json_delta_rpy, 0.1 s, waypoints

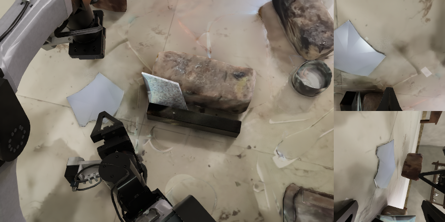R 288 114 51, 74 56 -38, 28 26 92, 91. L 446 189 100, 8 -1 -100, 96 26 8, 0. Camera 97 -65 755, 35 9 -93, 25 -97 0

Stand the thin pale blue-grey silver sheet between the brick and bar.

{"right": {"position": {"x": 6.2, "y": 15.5, "z": 19.8}, "rotation": {"roll": 3.9, "pitch": -3.4, "yaw": 1.1}, "grip": 1.00}, "left": {"position": {"x": -8.7, "y": 4.3, "z": -21.1}, "rotation": {"roll": 0.5, "pitch": 4.9, "yaw": 3.2}}}
